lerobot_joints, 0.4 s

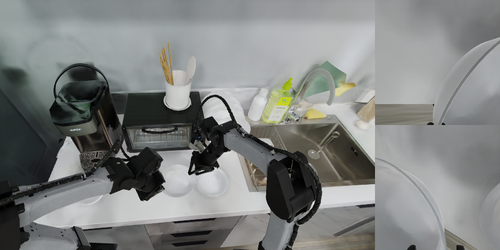R joints 30 106 84 -63 -31 12, 272 -57 127, -18 48 -86, 28 -81 -52, 33. L joints -47 78 52 -37 6 -83, 205 62 116, 23 -41 -88, 50 -73 47, 5. Camera -113 -20 813, 68 0 -73, 3 -100 3
{"right_j1.pos": 29.8, "right_j2.pos": 105.5, "right_j3.pos": 83.6, "right_j4.pos": -62.6, "right_j5.pos": -30.6, "right_j6.pos": 11.6, "right_grip.pos": 35, "left_j1.pos": -47.1, "left_j2.pos": 78.0, "left_j3.pos": 51.6, "left_j4.pos": -36.5, "left_j5.pos": 6.4, "left_j6.pos": -82.5, "left_grip.pos": 5}

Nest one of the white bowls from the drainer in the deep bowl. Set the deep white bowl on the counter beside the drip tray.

{"right_j1.pos": 25.8, "right_j2.pos": 103.2, "right_j3.pos": 89.2, "right_j4.pos": -75.0, "right_j5.pos": -25.0, "right_j6.pos": 0.6, "right_grip.pos": 37, "left_j1.pos": -45.1, "left_j2.pos": 74.9, "left_j3.pos": 49.9, "left_j4.pos": -36.7, "left_j5.pos": 8.1, "left_j6.pos": -79.4, "left_grip.pos": 0}
